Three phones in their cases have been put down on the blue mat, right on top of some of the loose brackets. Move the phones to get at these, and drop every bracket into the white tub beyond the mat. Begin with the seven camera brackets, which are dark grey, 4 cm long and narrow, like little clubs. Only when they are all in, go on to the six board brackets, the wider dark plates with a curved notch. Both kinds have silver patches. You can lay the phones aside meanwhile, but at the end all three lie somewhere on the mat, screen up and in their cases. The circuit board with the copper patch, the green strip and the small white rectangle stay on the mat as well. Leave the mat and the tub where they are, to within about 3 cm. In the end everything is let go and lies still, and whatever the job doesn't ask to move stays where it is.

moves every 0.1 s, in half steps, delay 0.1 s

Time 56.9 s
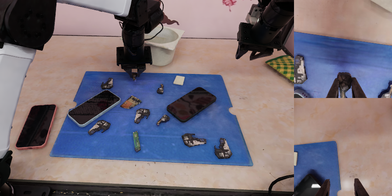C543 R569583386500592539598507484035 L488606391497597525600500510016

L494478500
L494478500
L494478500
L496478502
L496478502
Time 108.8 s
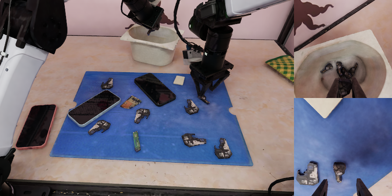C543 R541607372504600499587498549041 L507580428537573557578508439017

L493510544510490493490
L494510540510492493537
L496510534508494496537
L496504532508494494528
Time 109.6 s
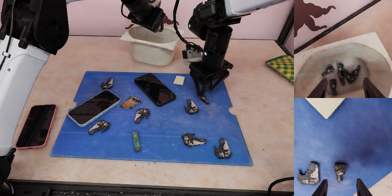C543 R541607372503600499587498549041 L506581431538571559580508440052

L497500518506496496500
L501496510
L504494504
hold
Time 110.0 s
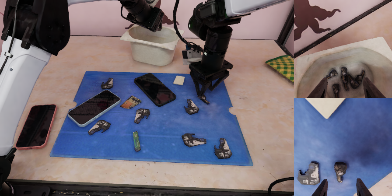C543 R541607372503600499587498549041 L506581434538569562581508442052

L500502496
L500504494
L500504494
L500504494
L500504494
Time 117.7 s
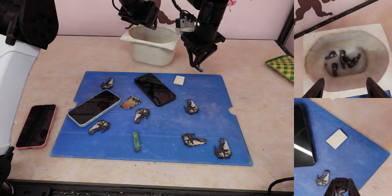C543 R532589387496599515588496547017 L498576424531579553587499450062

R462464568521506511490 L432510424462472504500
R460466572523506513490 L434512426462472504500
R457466581527506514490 L436510428464472504500
R455468583529506516490 L436508430466470504500
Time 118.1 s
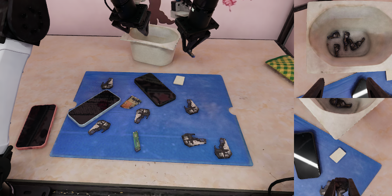C543 R527581396491596526589496545017 L490580416525587542592493461062

R451468589531506516490 L436512430466470504500
R449466595531506518490 L438514429466470506500
R448466599533506518490 L440516429466470506500
R448472599533506520490 L440520429466470506500
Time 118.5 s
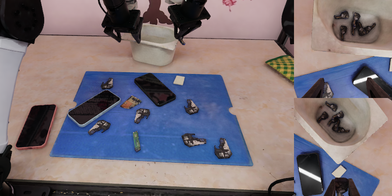C543 R520575407485591538591497542017 L484584409518593532596490474062

R446476601531506520490 L440524427466468508500
R444478603531506520490 L440524427466468508500
R444488605531506520490 L440530425467466510500
R444500601531506520490 L437536421465464510500
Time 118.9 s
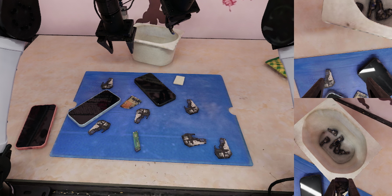C543 R514572420479584550592499540017 L478591402512597520599491488062

R451520591529504518490 L437542421465466512500
R457530581529504516490 L442540427469468510500
R466526566525504515490 L450528439474474509500
R475520552521504513490 L459522448480478507500
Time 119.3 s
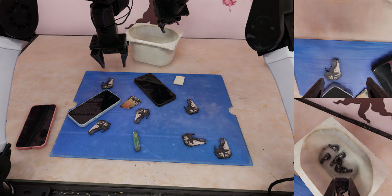C543 R508576430475578558592501538017 L471600394505600507600495502062

R480518541517502511490 L467514456486482505500
R484518533514502507490 L470514460488486505500
R488516529512502507490 L472508464490488505500
R487514525510502507490 L476502469492490502500
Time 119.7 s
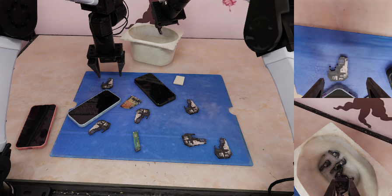C543 R507578433474574562593502538017 L468606390503600502600497509062

R489514523510502505490 L476498471492490502500
R489512523510502505490 L476496471492490502500
R489514523510502505490 L478490473492492502500
R489516523510502505490 L480488471492494502500
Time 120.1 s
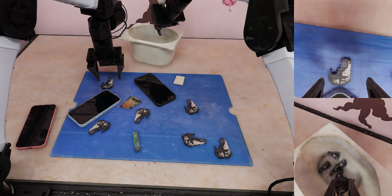C543 R506579434473573562593502537017 L467608390502600501599497511062

R489518521508502506490 L482484473492494502500
R491514521508500506519 L482484471492494502500
R491510519508500506519 L482484471492494502500
R491510519508500504517 L482484471492494502500
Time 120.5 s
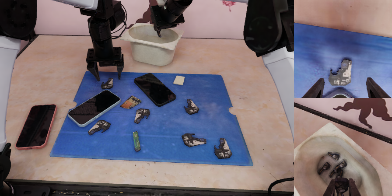C543 R506581434473573563593502537026 L467608390503600502599497511062

R491510517506500504500 L485486475492496502500
R491506519508500504500 L487492481494496502500
R491506519508500504500 L491500484494498502500
R493508516506500504500 L495504490
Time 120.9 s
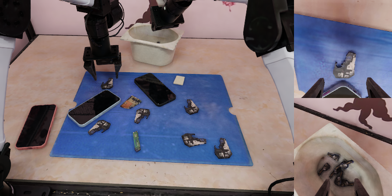C543 R506581435473572564593502537035 L465606388502600500599498514062

R495510510 L500502496
R498508506
hold
hold
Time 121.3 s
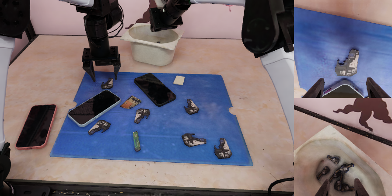C543 R505582436472570565593502537035 L464606386501600499599499514062

R500496500
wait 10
L500518502
L500534500500504500500
L500546498
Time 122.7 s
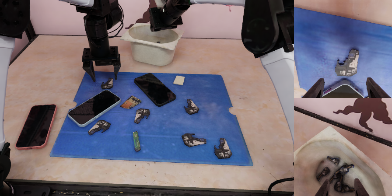C543 R505582436472570566593502537035 L465606387501600499599499514062

L498552496
L500548498
L500546498
L498544494
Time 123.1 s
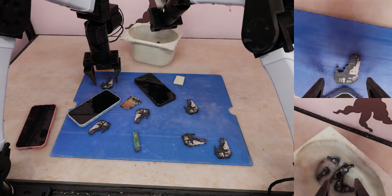C543 R505582436472570566593502537035 L465610387502600500599498514062

L498542492494504502500
L495540490494504502500
L495540488494504502500
L495542484494504502493
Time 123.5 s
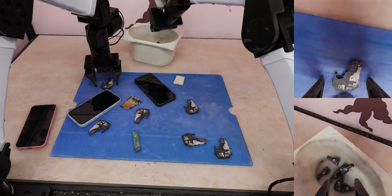C543 R505582436472570565593502537035 L465613387502600501599498514062

L495542484494504502493
L495542486494504502487
L495542486494504502491
L497544486492504502486
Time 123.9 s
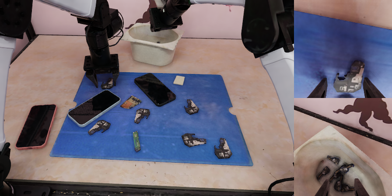C543 R505582436472570565593502537035 L464613387501600502599498514049

L497544484492504502490
L497546484492504502460
L497546484492504502462
L499518488492504502464
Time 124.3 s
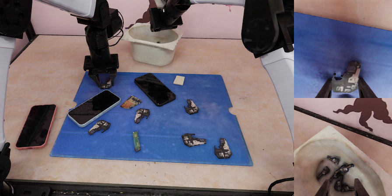C543 R505582436472570565593502537035 L464613387501600502599498514037

L500488492490504503464
L500460492490504503464
L500434494492504500490
L497448488492504502490
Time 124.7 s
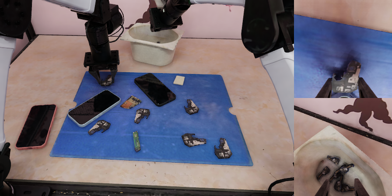C543 R505582436472570565593502537035 L465609388502600502599497514037

L493464480492504502490
L493480482494504502490
L495484488
L498484494
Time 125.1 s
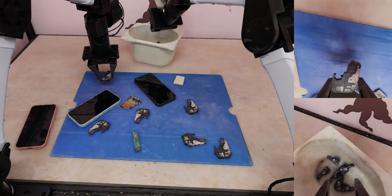C543 R505582436472570565593502537035 L465605387501600499599499514037

L498484496
L500484498
L500484498
L500486498
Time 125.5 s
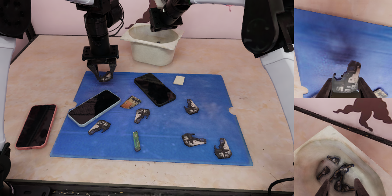C543 R505582436472570565593502537035 L465605387501600498599499513037

L500488500
L500494502
hold
hold
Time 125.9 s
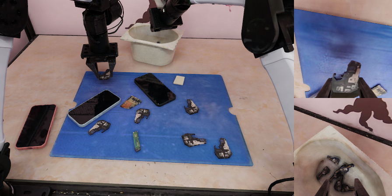C543 R505582436472570565593502537035 L465603386501600499599499512037

hold
R509486475496500498500
R515472451490500497500 L500502500
R524466427484500493527 L513478515506502498490
R527450414482500493527 L524456531514506495490
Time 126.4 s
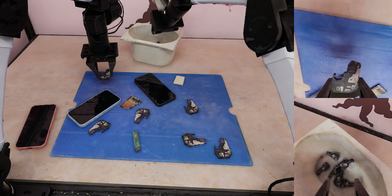C543 R507584433474574562593502537041 L465603387502600499599498512037

R525448408482500493514 L534438542520510491490
R526468400477500491500 L539440544522514491490
R528492396473498489500 L541444544524516491490
R530508394469500488500 L547446543526518491490
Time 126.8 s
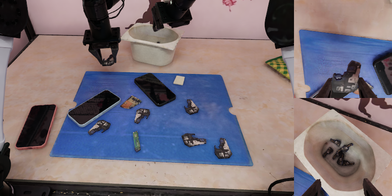C543 R510576421476579556593503537062 L468592394506599510599493508036

R530516396467500486500 L551450551529520490490
R530518396467500486500 L555452559533520488490
R532522394467498486500 L560456569537520486490
R534526394467498486500 L562458575541520486490
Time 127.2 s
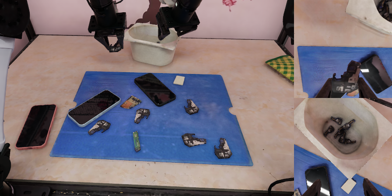C543 R514578407480588544593503536062 L475583401513597523599487498036

R534530396467500486500 L567462582543520486490
R532532396467500484500 L573466586545520485490
R530538396467498484500 L575472592545518485490
R530542396467498484500 L577484594543518486490
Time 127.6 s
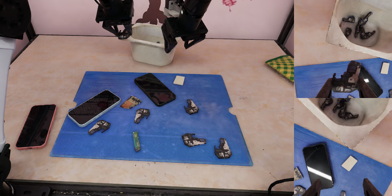C543 R519582394486594531593502536062 L482576410521590539598483487036

R532544398467498484500 L576496596539516488490
R532546400469498484500 L578506596539516488490
R532548402469498484500 L580510598539516488490
R533550404471498484500 L582512598539514488490
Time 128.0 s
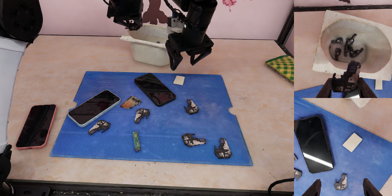C543 R523590380493598517593500537062 L490574421528581551596481478036

R531550410473498486500 L571512584535512490490
R528548420475498487500 L558514565529510490490
R522538435479498489500 L545510548524508493490
R517532447486498493500 L536508540520506493490
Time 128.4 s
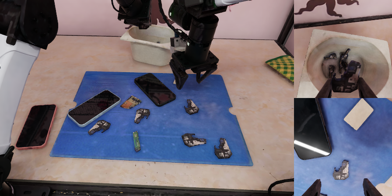C543 R527598369499600506593499537062 L497576430533574558594481471036

R515528453488498495500 L532514532516504493490
R512524459490498495500 L528518528512504495490
R510520465492498494500 L527518524510504495490
R508518469492498496500 L525522523510504495490
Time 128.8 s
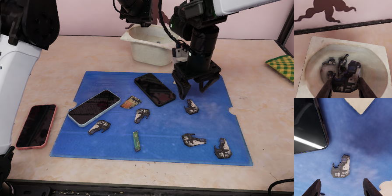C543 R529602364502600502593498537062 L499576432535572561593481469036

R510518469492498496500 L525520523510504495490
R510516471492498496500 L525516521510504495490
R508516471494498496500 L525520519508502498519
R508516471494498496500 L523520519508502498519
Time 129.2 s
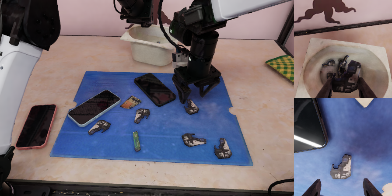C543 R529605363502600500593498538062 L499576433535571561593481469037

R509512473494498496500 L523520517508502498518
R507506478494498496500 L521518517508502498500
R507502480494498496500 L521518519508502498500
R507502480494498496500 L519518515506502498500
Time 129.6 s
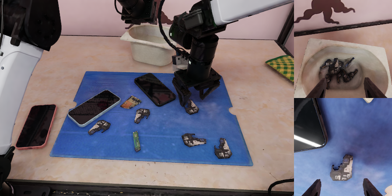C543 R529607362502600500592498538062 L500577433536570562593481468054

R507502480494498496500 L513512511
R507502480494498496500 L506498508
R507502482494500496500 L502490506
R507500486 L500492502
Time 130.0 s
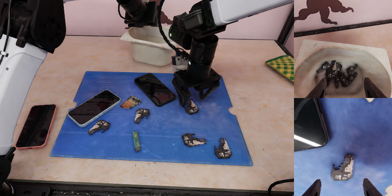C543 R529607361502600500592498538062 L502580434537569562592481467054

R507500488 L498496500
R506500492
R504500494
hold
